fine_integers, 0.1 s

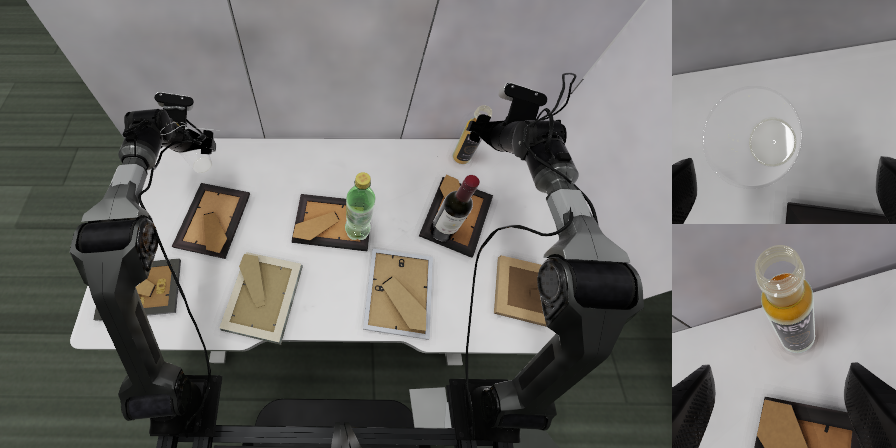R 543 -330 219, 68 -2 -73, -21 -96 -17, 69. L 565 371 139, 48 5 -87, -7 -99 -10, 96. Camera 3 -5 848, 44 2 -90, 3 -100 -1
54280,-32973,21925,-28255,3897,-11129,6928,56471,37062,13908,-29661,1438,-7639,9562

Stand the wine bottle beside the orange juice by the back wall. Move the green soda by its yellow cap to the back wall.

50947,-31563,23677,-27109,5468,-11119,6986,54461,33538,15917,-30078,2373,-7710,9280
